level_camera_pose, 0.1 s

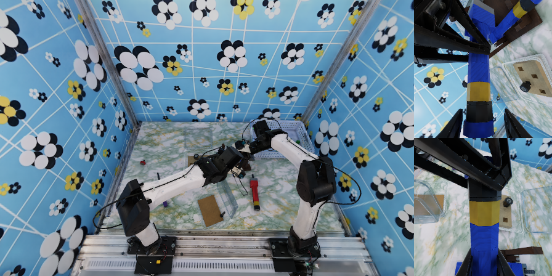R 126 721 480, -84 55 -6, -20 -20 96, 26. L 64 669 449, 12 59 80, -51 72 -46, 45. Camera 896, 0 77 64, 100 0 0
R532680370416555494480480596026 L516667362512559580449572454045

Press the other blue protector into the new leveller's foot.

R532681370417556494479480596000 L511659356511558581450574454046
